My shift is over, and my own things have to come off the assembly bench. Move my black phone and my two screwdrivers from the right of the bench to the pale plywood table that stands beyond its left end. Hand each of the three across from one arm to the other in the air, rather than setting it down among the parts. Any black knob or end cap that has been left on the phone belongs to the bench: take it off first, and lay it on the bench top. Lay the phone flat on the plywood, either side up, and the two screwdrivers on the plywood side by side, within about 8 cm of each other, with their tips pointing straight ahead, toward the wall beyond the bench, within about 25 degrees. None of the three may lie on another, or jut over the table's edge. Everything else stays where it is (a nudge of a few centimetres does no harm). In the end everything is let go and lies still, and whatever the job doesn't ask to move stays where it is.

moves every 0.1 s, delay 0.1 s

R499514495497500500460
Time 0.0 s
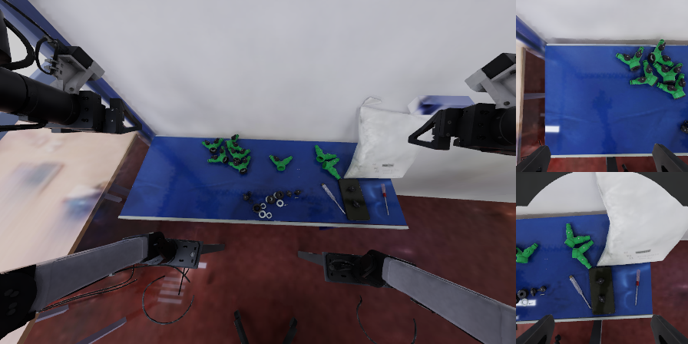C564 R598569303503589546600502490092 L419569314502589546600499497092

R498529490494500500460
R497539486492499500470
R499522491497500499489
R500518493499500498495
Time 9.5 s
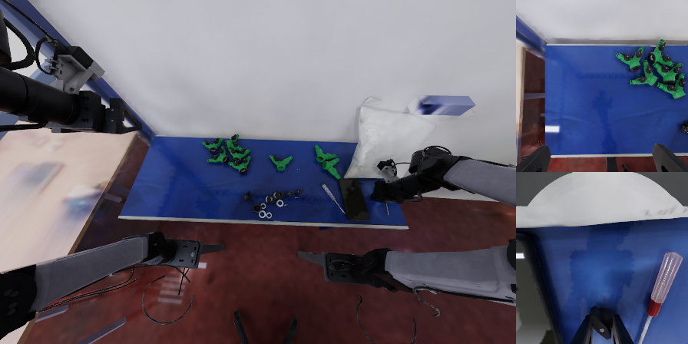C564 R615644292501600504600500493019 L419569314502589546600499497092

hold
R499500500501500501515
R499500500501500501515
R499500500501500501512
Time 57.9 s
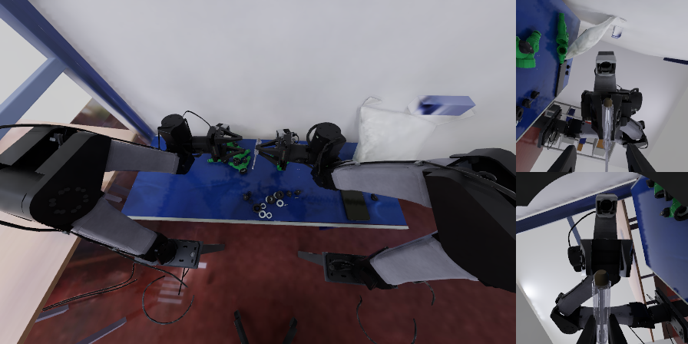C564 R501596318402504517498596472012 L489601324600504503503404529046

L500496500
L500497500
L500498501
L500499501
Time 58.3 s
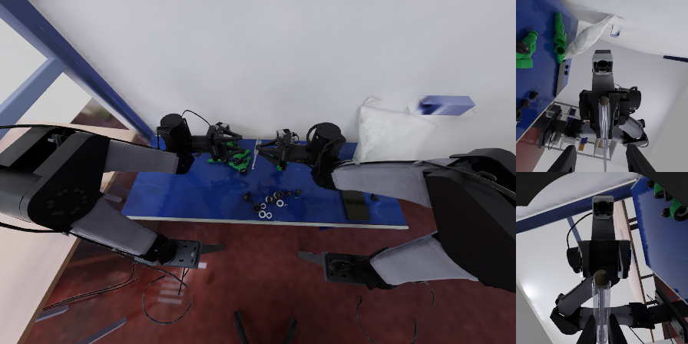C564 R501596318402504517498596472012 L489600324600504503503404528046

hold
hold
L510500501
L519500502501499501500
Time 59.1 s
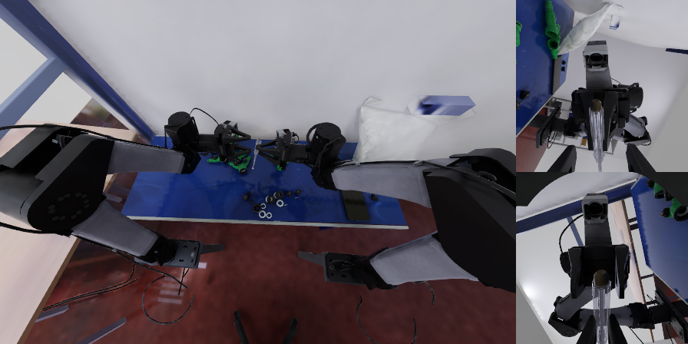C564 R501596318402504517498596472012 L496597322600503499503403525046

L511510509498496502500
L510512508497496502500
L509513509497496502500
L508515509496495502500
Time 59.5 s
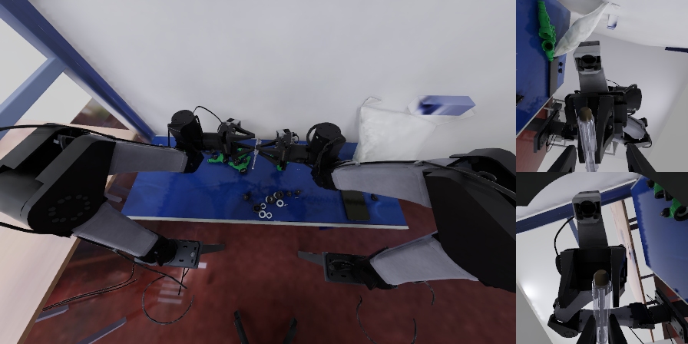C564 R501596318402504517498596472012 L500596322600502499502403523046

L509516509496496502500
L508517509495496503500
L505518509495496503500
L504519508495497503500
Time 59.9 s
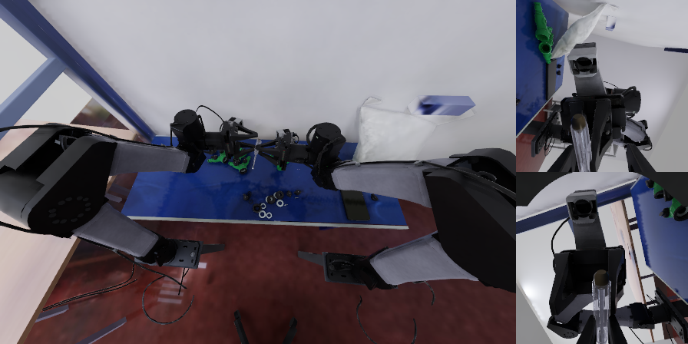C564 R501596318402504518499596472012 L502595323600502500502403523046

L503518508496497502500
L503518507496497502500
L502518507496497502500
L502517507496497502500
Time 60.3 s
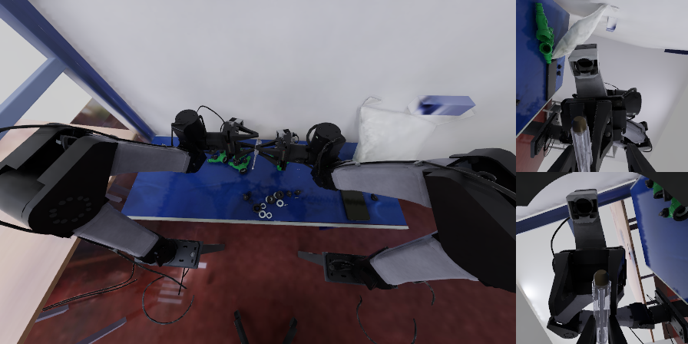C564 R501597318402504518499596471012 L502596323600502500502403524046

L501515506497497502500
L500509505
L500504503
L500503501
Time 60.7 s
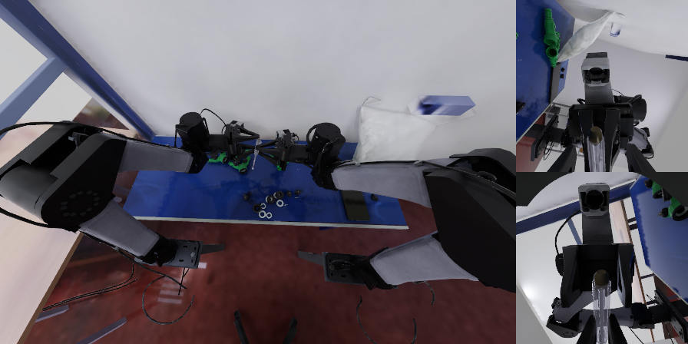C564 R501597318402504518499596471012 L503599324600504503503404526046

L500503500
L500502500
L500502499
hold
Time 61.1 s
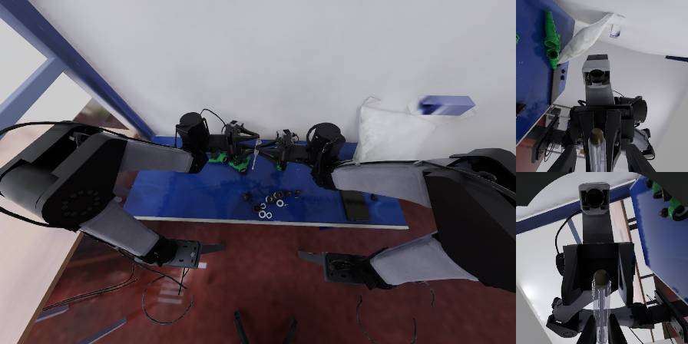C564 R501597318402504518499596471012 L503599325600504503503403526046

hold
L500501499499501500460
L500500499499501500460
L500500499500501500476
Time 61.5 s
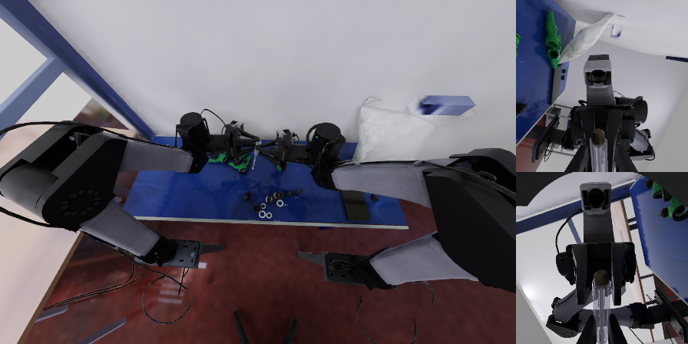C564 R501597318402504518499596472012 L503600325600504503503404526019

L500499499500501500489
L500499499500501500489
L500499499500501500489
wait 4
R500500500499500500530
R500500500499500500530
R500500500499500500521
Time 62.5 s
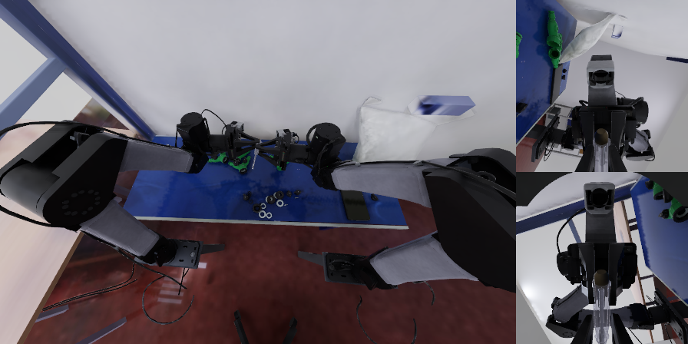C564 R501597318402504518499596472029 L503600325600505503504404527013

hold
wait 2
R511500498500501498500 L484500499500497500490
R522501496501501497500 L469500498499494500490
R529500494502502496500 L461501495498492501490
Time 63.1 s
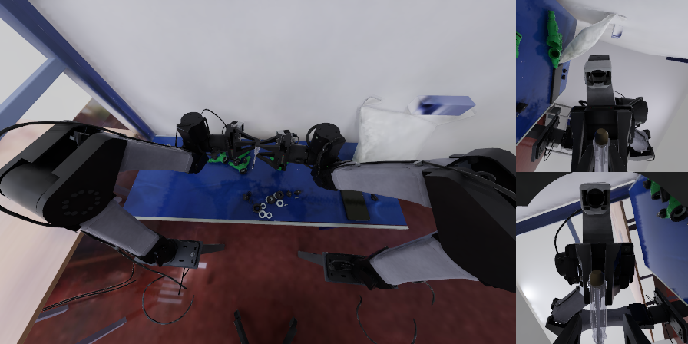C564 R501598317402506518500595470040 L502601325600505504504404528013

R535495493505502494500 L454498493497486501490
R536492492508502491500 L454494490497482502490
R526493492507500493500 L468495491497486502490
R525500491506499490540 L467501495495482503490
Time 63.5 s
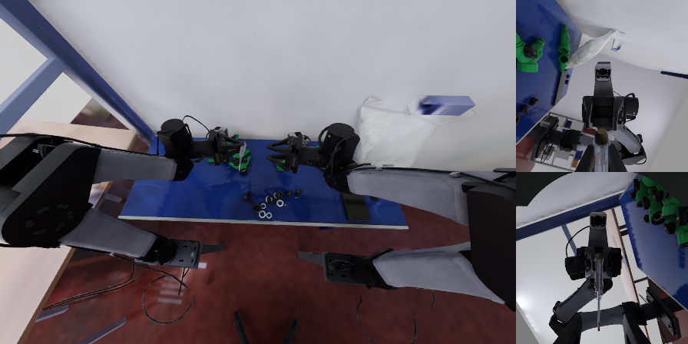C564 R510599316403511522504595469040 L490601323599507514502405532013

R526507489505499488540 L463507497493478503490
R531507488505500486531 L454513494489473504490
R533504488506500486512 L451511494490471504490
R533505487506499484506 L451510494489471505490
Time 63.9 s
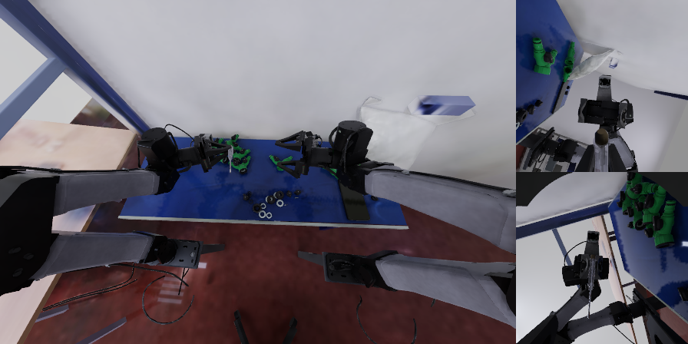C564 R518600314406522524515595472088 L478602320594511532498407538013

R533507488505499483500 L451514493488471505490
R533504489506499483500 L450519492486470505490
R534502491508499482500 L450523490485470505490
R535502491508499481500 L450526488484471504490
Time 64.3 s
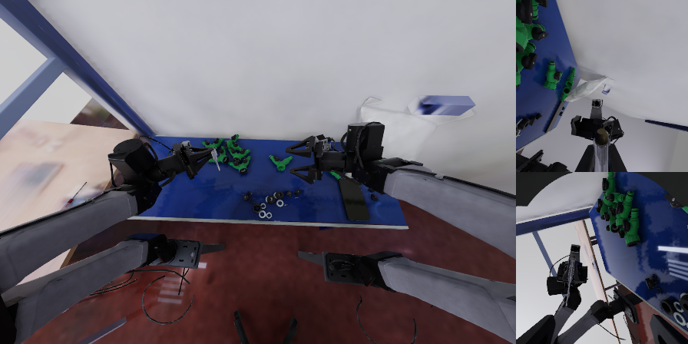C564 R528604311410536525530592473091 L465601317582517555490410542013

R536502491507499481500 L450527487484471504490
R536503490507499480500 L451529486483471504490
R536503489506499480500 L452531484483471504490
R535503489506498480500 L452532483483471504490
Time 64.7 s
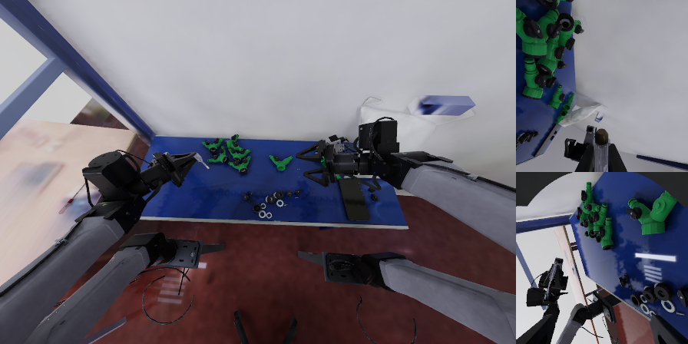C564 R537606309417549526543587475091 L452602315566524571482413546013

R535502490506497480500 L451533482482471504490
R535501491505497481500 L451533481482471503490
R534501490505497481500 L452532480482472503490
R534501490505497481500 L453527480484472503490
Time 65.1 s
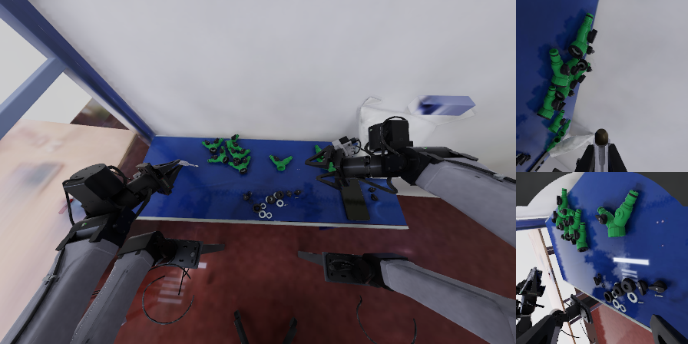C564 R547610305428565526560576476091 L437607310541537584471419550013

R533501490504496481500 L453523480485472504490
R533500491504496482500 L453517480487472505490
R533500492504496482500 L452512481488472505490
R533500491503496482500 L451510481488472506490
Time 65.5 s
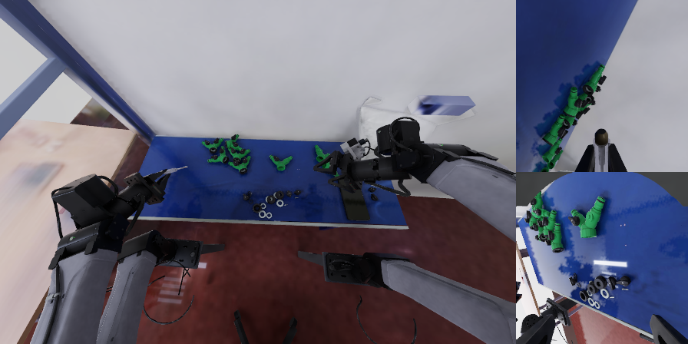C564 R556614303440576525573565478091 L424613305517549585459425551013

R532500491503496482500 L451509480489473506490
R532499492503496483500 L451508480489473506490
R532499492503496483500 L451509479489473506490
R532499492502496483500 L451509479488473506490
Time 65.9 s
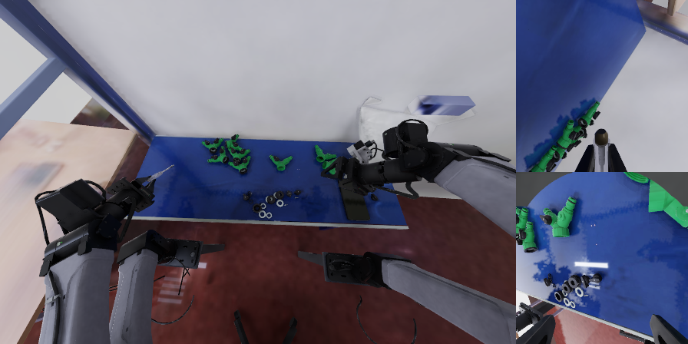C564 R564617300452584523583553480091 L410616300493559581449428547013

R531499492501495483500 L450509478488472506490
R531499492501495484500 L449507478488472506490
R531499492501495484500 L448506477488471506490
R531500493501495484500 L446504477489470506490
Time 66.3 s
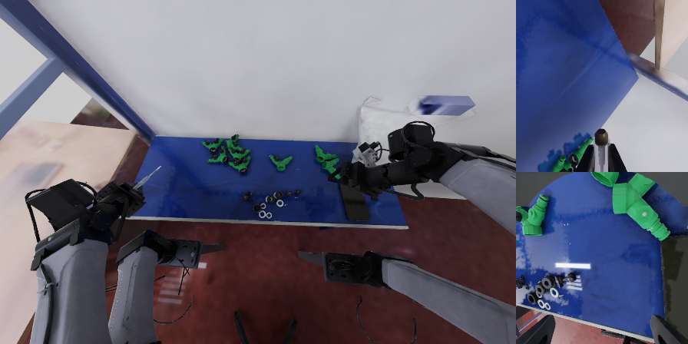C564 R571620298462590522589541482091 L399620295475567570441432544013

R530501492500495485500 L445501477490470508490
R530502491499495485500 L443498478491470509490
R529504490498496485500 L441495479492470510490
R522502491498496489500 L454491485496476510490
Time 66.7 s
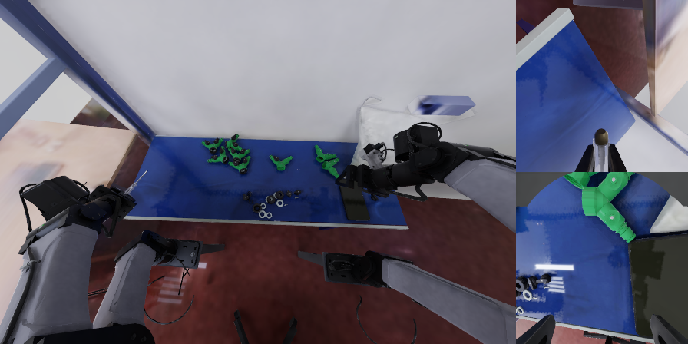C564 R579622297474594521595529485091 L387624289460576551432438539013

R520505490497496490500 L454490484496476511490
R521508489496496490500 L452491482495475511490
R518507490496497491500 L457490485496478510490
R518511488496496491500 L454492483494477509490
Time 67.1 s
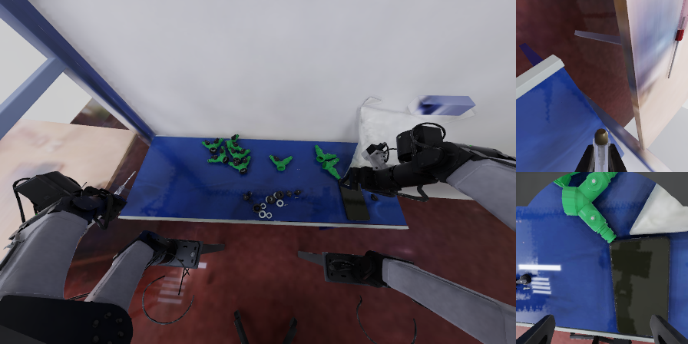C564 R584623297483597520597520488091 L376626285449578535427439531013

R519513487495496490500 L453494480493475509490
R517512489495497492500 L458490482495478510490
R516510493497497492500 L456491481495477510490
R516510495497497493500 L455492479495476510490
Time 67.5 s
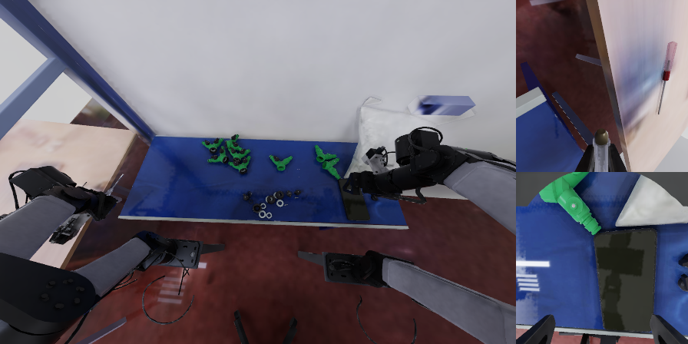C564 R588625294490598516599512491091 L365628282443580518424441525013

R513509495498497494500 L460493481496479509490
R512508496498498495500 L462494483497484508490
R510506496498498495500 L465495484499487508490
R509506496498498496500 L465496485499489507490
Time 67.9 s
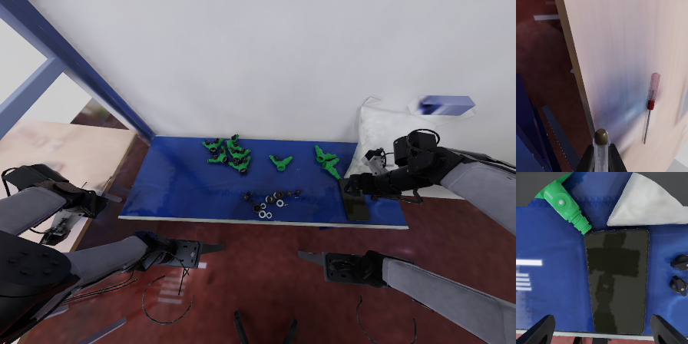C564 R590628294494599514600507493091 L354629279439579505422439516013

R508506496498499496500 L470496488499492507490
R507506495498499497500 L474495489499494507490
R506505495498499497500 L478494491499495506490
R506505495498499497500 L481495492499496505490
